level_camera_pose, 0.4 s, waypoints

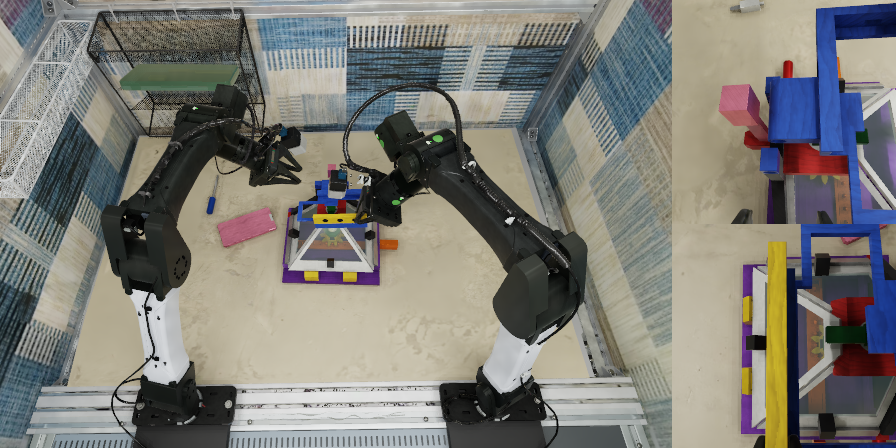R 36 685 420, -54 84 0, 4 2 100, 8. L -98 679 526, 77 63 3, -3 8 -100, 27. Camera 898, -2 86 51, 100 2 0
R509671355446584500504502600008 L476670382577563503497508400027

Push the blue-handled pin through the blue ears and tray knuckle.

R509673356449586500504502600000 L475670381577563504499508400026
